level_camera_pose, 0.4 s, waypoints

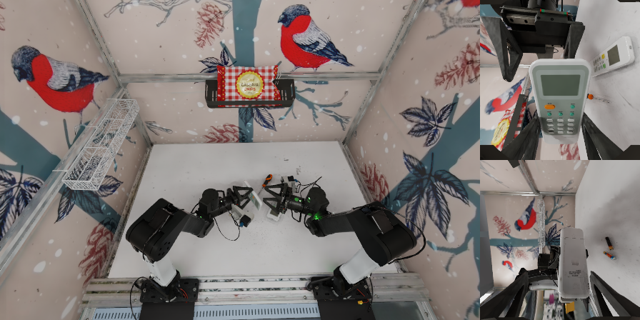R 102 706 413, -94 1 34, 1 100 -1, 86. L 36 735 433, 87 11 48, -7 99 -11, 55. Camera 875, 0 77 64, 100 0 0
R525676353406501534501600499086 L509684358587511548493599489055

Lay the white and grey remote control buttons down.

R521677352407501538500600499086 L510676359589501547499600499040
